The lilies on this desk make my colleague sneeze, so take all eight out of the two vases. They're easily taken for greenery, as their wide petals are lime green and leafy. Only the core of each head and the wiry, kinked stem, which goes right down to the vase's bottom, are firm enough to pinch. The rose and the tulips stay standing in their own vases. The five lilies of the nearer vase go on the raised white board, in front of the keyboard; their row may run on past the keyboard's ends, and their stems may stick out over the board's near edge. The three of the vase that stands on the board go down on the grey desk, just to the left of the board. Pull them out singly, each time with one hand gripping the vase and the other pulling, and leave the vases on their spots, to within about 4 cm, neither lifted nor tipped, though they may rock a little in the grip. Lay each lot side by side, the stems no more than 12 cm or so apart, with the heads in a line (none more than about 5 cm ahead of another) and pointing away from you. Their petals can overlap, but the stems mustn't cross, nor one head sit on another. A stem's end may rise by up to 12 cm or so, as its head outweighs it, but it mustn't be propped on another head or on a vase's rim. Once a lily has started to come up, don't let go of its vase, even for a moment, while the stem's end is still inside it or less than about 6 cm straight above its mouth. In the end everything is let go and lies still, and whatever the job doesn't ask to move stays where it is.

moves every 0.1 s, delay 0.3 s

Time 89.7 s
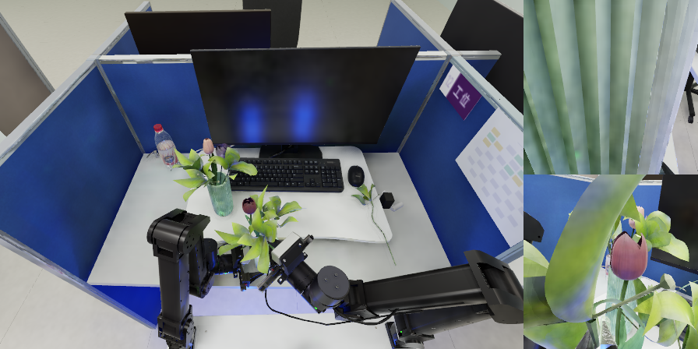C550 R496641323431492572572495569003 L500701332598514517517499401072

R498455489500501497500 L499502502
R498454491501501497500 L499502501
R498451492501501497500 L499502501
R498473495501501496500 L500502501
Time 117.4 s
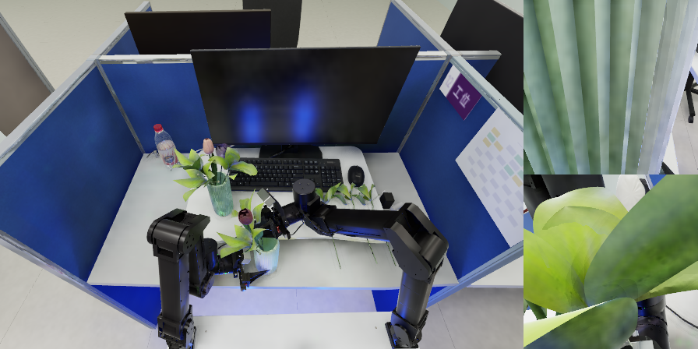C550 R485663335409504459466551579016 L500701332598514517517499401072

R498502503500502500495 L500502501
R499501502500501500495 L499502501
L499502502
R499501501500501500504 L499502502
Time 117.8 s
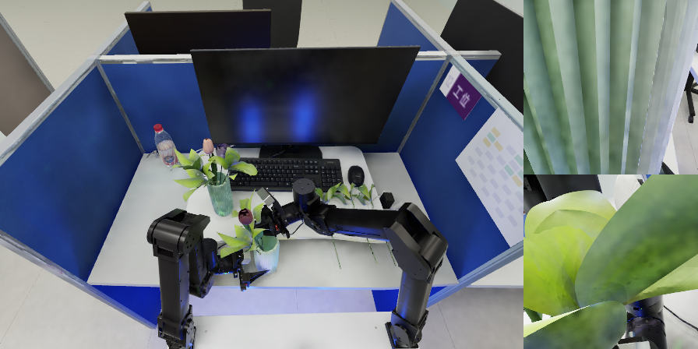C550 R485663336409504460467551579005 L500701332598514517517499401072

R502488503 L499502501
R505474505 L499502501
R506460507 L499502501
R506452506 L500502501
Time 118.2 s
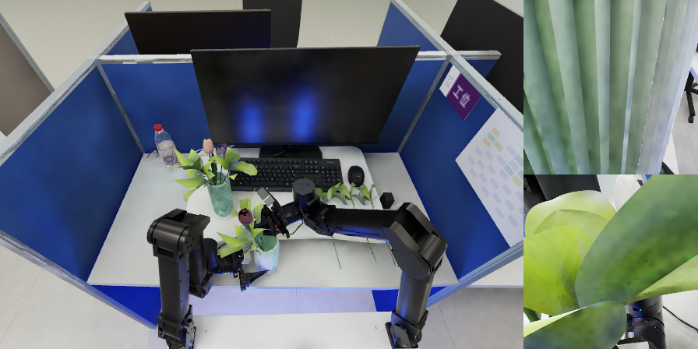C550 R485663336408504460467551579004 L500701332598514517517499401072

R503450505 L500502501
R499448505 L499502501
R492448504 L499502502
R488449504 L499502501
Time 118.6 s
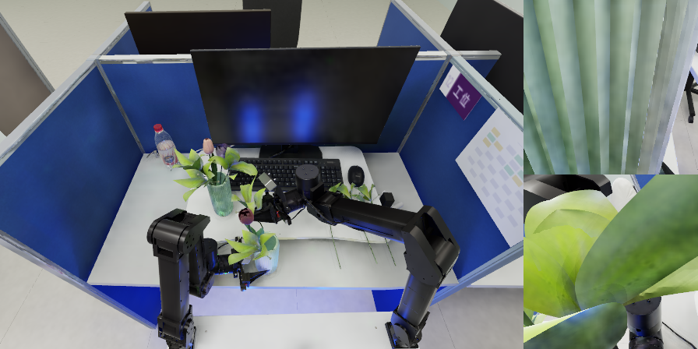C550 R486646341407504462470551580004 L500701332598514517517499401072

R483452503 L499502501
R481454503498499498500 L499502501
R483452501 L499502501
R486450500 L500502501
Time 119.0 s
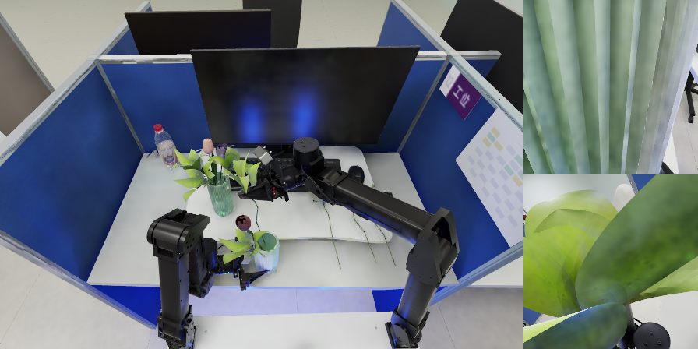C550 R482627344408503462468549581004 L500701332598514517517499401072

R493470499498499498500 L500502501
R498493497498499498500 L499502502
R499503498498499498500 L499502502
R500501498 L499502501
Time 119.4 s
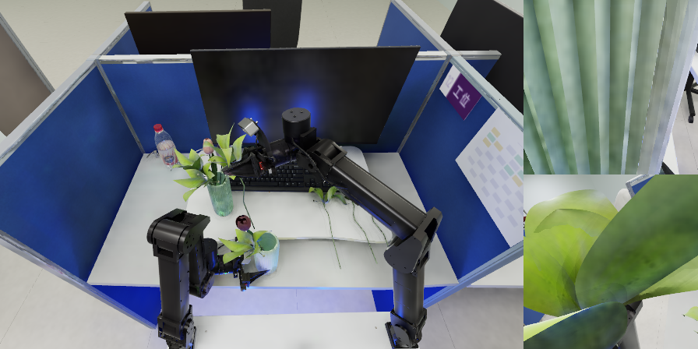C550 R475608345408504462468548581004 L500701332598514517517499401072

R501499497 L499502501
R501497497 L499502501
R501498497 L500502501
R501498497 L500502501
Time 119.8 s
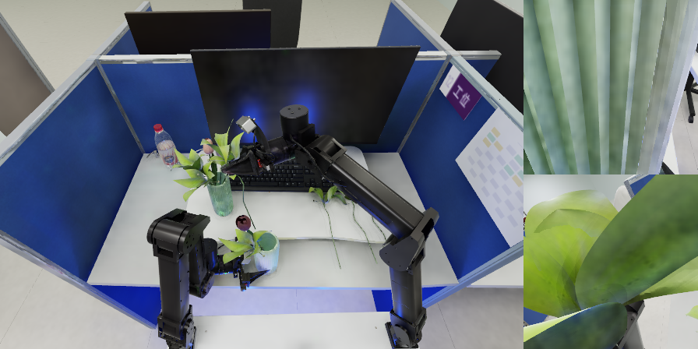C550 R475608346408505462469552580004 L500701332598514517517499401072

R501498498 L499502501
R501498498 L499502502
L499502502
L499502501
R509510506498504496500 L499502501
R518521512496508492500 L499502501
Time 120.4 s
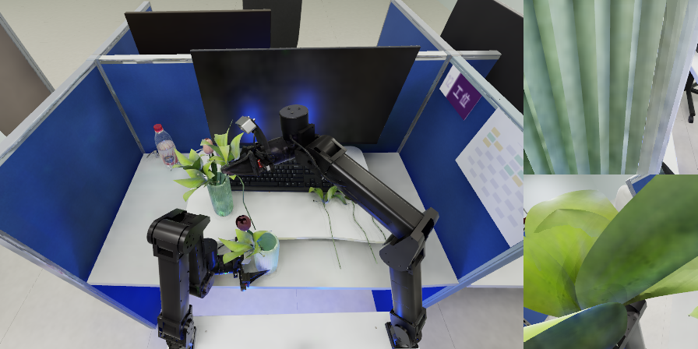C550 R475608345408505461469551580004 L500701332598514517517499401072

R519523515496510491500 L500502501
R519526518497511490500 L500502501
R520528517496511489500 L499502501
R519526516496510490500 L499502502
R519527516496510490500 L499502501
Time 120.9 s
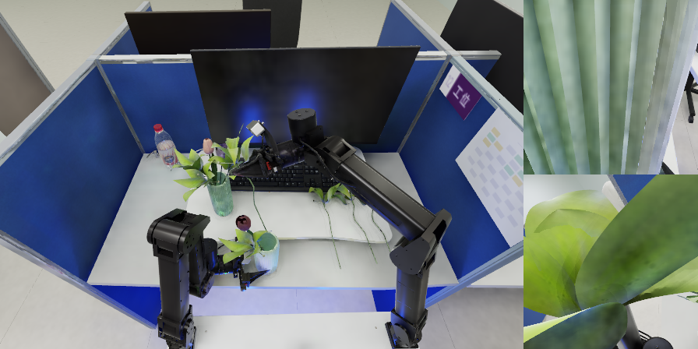C550 R481614348406511468480557580004 L500701332598514517517499401072

R521528516496511489500 L499502501
R520526515497510490500 L499502501
R520527515497510490500 L500502501
R522529516496511489500 L500502501
